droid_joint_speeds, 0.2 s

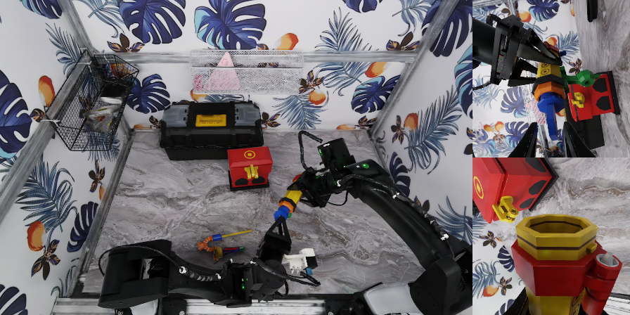R joints 21 81 73 -53 -23 62, 293 -119 214, 26 52 -81, -49 -65 -58, 41. L joints -85 94 42 46 -66 94, 189 -60 222, 95 -31 -5, 1 18 -98, 29. Camera -122 54 900, 63 1 -78, 1 -100 0

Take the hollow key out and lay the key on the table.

[0.00, 0.00, 0.00, 0.00, 0.00, 0.00, 1.00, 0.14, 0.00, 0.02, -0.02, 0.20, -0.41, 0.76]
